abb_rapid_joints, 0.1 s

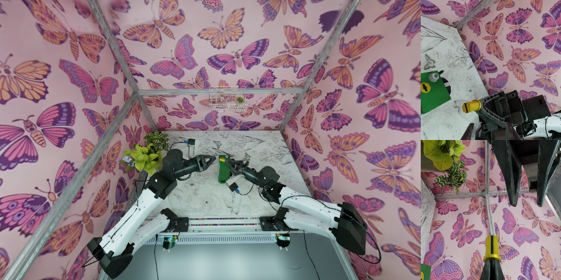R joints 48 60 30 38 -12 -88, 219 -8 322, 49 86 14, -5 -13 99, 6. L joints -34 50 57 -19 28 -48, 210 69 373, 46 -87 -19, -45 -41 79, 28. Camera -114 77 889, 65 0 -76, -1 -100 0
T_ROB_R: MoveAbsJ [47.9,59.6,30.0,37.9,-12.0,-87.5], vmax, fine, tool0;
T_ROB_R: g_MoveTo 5.6;
T_ROB_L: MoveAbsJ [-34.0,49.6,56.6,-18.9,27.8,-48.0], vmax, fine, tool0;
T_ROB_L: g_MoveTo 28.1;

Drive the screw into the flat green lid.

T_ROB_R: MoveAbsJ [48.6,58.4,30.5,43.1,-11.1,-87.2], vmax, fine, tool0;
T_ROB_R: g_MoveTo 0.0;
T_ROB_L: MoveAbsJ [-37.1,47.4,53.7,-15.1,23.3,-60.9], vmax, fine, tool0;
T_ROB_L: g_MoveTo 28.0;
